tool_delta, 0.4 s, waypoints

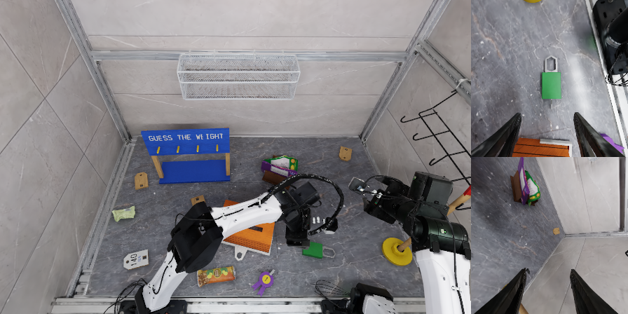R 397 606 384, -3 60 80, 42 -72 56, 60. L 233 791 330, 47 88 -7, -20 3 -98, 73. Camera 891, 1 77 64, 100 -1 0

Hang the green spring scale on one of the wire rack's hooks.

R498519491491497501501 L486504529497493499501
